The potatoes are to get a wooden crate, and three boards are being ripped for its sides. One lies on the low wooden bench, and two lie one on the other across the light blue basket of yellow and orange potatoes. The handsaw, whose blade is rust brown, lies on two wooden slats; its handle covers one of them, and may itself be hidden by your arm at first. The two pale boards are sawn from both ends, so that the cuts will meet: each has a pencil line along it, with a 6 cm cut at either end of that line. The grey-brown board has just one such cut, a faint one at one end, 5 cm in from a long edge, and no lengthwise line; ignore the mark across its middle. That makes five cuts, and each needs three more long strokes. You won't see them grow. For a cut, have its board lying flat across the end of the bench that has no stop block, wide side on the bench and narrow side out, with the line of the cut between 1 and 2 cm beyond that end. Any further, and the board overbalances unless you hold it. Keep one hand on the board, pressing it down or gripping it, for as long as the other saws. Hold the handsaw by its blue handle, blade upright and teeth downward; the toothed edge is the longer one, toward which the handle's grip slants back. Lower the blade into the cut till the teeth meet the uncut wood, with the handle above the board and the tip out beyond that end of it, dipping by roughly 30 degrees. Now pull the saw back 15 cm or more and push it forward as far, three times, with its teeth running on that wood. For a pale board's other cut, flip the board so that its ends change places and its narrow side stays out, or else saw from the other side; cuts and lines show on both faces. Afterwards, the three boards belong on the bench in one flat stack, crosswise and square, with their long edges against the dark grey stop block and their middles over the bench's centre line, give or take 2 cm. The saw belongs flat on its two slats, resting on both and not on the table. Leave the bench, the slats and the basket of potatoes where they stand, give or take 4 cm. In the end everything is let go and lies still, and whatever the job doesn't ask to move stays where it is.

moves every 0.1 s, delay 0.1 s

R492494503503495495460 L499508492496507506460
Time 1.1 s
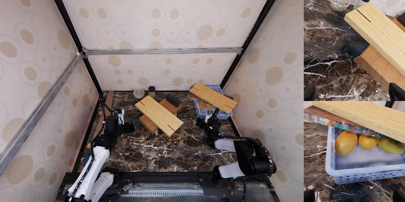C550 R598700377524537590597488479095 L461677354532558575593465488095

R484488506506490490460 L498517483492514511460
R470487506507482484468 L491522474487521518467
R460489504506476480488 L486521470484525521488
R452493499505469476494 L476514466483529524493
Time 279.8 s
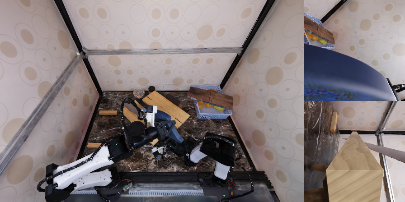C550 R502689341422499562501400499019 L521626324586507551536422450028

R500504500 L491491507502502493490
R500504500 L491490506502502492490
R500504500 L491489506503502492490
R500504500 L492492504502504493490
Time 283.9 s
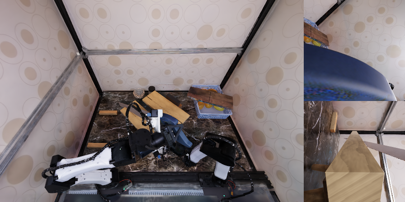C550 R502689341422499562501400499019 L531617312584503553535421449028

R500504500 L531488469496499503490
R500504500 L526489473497500502490
R500504500 L517496482497501502490
R500504500 L511500488497502502490
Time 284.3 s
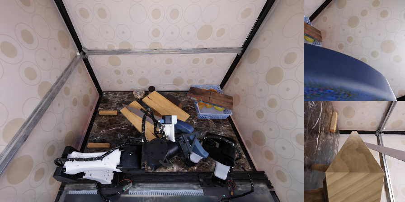C550 R502689341422499562501400499019 L540612303585504553535422449028

R500504500 L503506497498503502490
R500504499 L497510502498505502490
R500504500 L487518512498507501490
R500504500 L477525520497508500490
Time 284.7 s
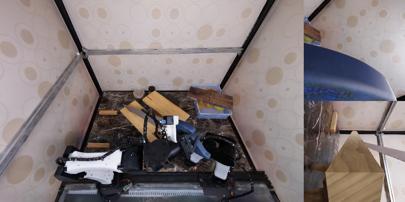C550 R502689341422499562501400499019 L538613305585504553535421449028

R500504500 L471527525497509499490
R500504500 L470525526498510498490
R500504500 L471524526498510498490
R500504500 L472526525499511498490
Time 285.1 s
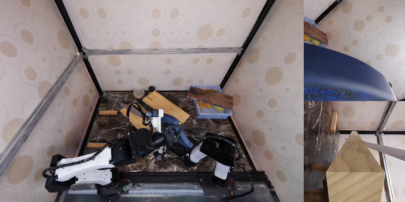C550 R502689341422499562501400499019 L524620319585502553533420450028

R500504500 L473527526499509499490
R500504500 L473528527499508500490
R500504500 L479525523499506501490
R500504500 L483524520498503501490
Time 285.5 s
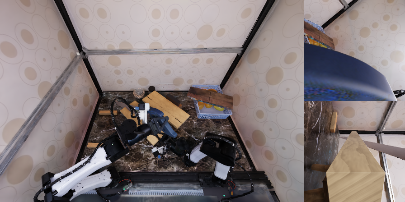C550 R502689341422499562501400499019 L512627332584501554532419451028

R500504499 L491519511498502502490
R500504499 L495515507497501502490
R500504500 L503510500496498503490
R500504500 L508508496495495503490
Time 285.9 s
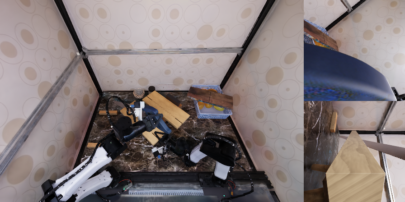C550 R502689341422499562501400499019 L508629335584500555532419451028

R500504499 L518501485495494504490
R500504500 L526494476495494504490
R500504500 L533487469494495505490
R500504499 L536487468494495505490
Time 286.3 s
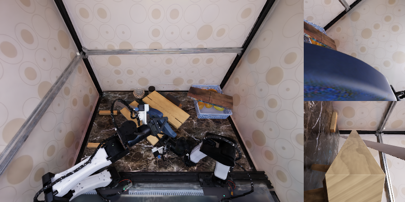C550 R502689341422499562501400499019 L517625326583501555534420450028

R500504499 L538488466495496506490
R500504499 L539488464496496506490
R500504499 L538487463496498505490
R500504499 L538485463497499504490
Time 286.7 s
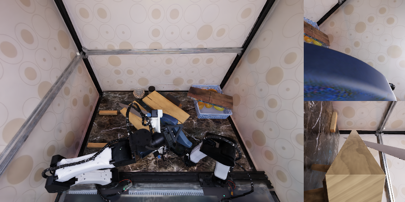C550 R502689341422499562501400499019 L531617312584504554536421449028

R500504499 L531488468497500504490
R500504499 L527490472498501503490
R500504500 L517495482499501503490
R500504499 L511497489501501503490
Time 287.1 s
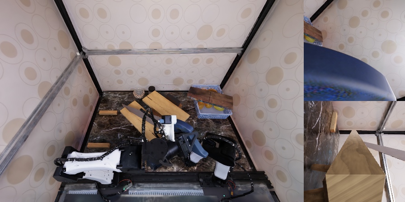C550 R502689341422499562501400499019 L540612303584504553536422449028

R500504499 L506495494501501501490
R500504499 L504490495501501500490
R500504499 L504493494
R500504499 L505496494
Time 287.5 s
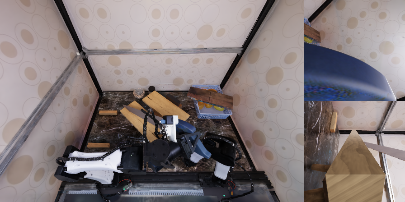C550 R502689341422499562501400499019 L540609303584502554534421450028

R500504499 L506501494501502502490
R500504499 L506502495501502503490
R500504499 L506502495501502503490
R500504500 L506502495501502503490
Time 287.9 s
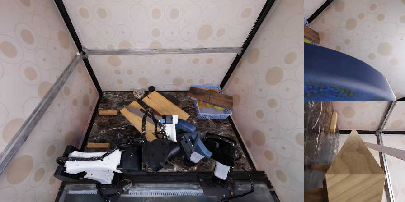C550 R502689341422499562501400499019 L540608303584502554534420450028

R500504499 L505503495501502503490
R500504499 L504504495501502503490
R500504499 L503503496501502502490
R500504499 L502502497501502502490
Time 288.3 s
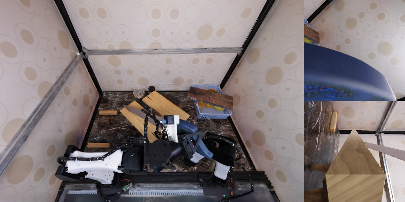C550 R502689341422499562501400499019 L541609302584503554535421450028

R500504499 L501501498
R500504499
R500504499 L501501498
R500504499
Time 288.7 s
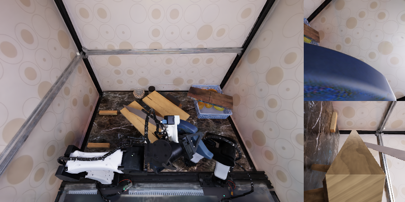C550 R502689341422499562501400499019 L541609302584503554535421450028

R500504499
R500504499
R500504499
R500504499
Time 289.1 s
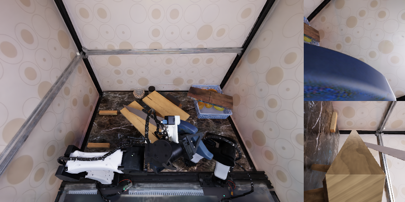C550 R502689341422499562501400499019 L541609302585504553535421450028

R500504499
R500504499
R500504499 L499497500497500496490
R500504499 L498496501493499493490
R500504499 L494499504492501492490
R500504499 L491502507492503492490
R500504500 L480509518493504491490
R500504499 L471514527493505491490
R500504499 L463517535493504490490
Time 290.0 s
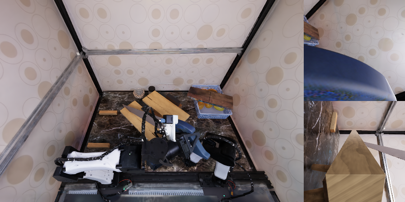C550 R502689341422499562501400499019 L537613306587504550533421448028

R500504499 L461516535494504489490
R500504499 L462517534495504489490
R500504500 L464518534496505490490
R500504499 L465519535496503491490
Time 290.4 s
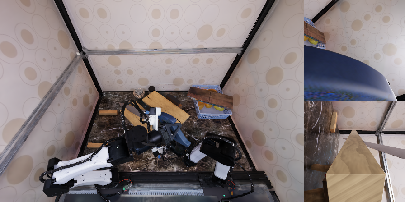C550 R502689341422499562501400499019 L521620322587501550530420449028

R500504499 L465519536497502492490
R500504499 L469517532497499493490
R500504500 L472515529497496494490
R500504500 L481509520496495494490
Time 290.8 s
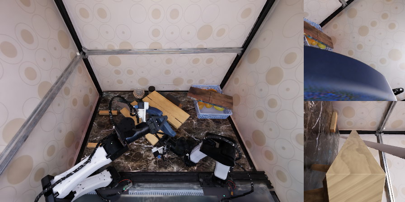C550 R502689341422499562501400499019 L511627333586500551530419450028

R500504499 L485506515496494494490
R500504499 L493501508494491494490
R500504500 L498498504493488495490
R500504500 L508491493493488495490
